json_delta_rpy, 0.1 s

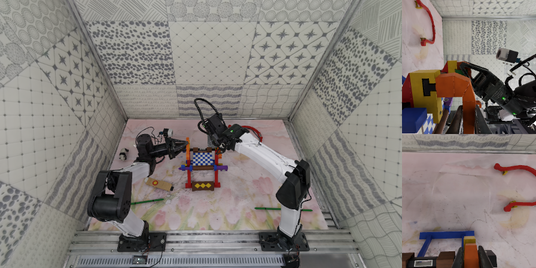R 396 -27 218, 64 1 -77, 3 -100 1, 18. L 360 125 226, 30 -95 0, 0 0 100, 14. Camera -118 57 881, 64 -1 -77, 0 -100 0

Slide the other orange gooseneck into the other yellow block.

{"right": {"grip": 0.00}, "left": {"position": {"x": -0.4, "y": 0.0, "z": 0.0}, "rotation": {"roll": -0.1, "pitch": -0.2, "yaw": -0.2}, "grip": 0.33}}
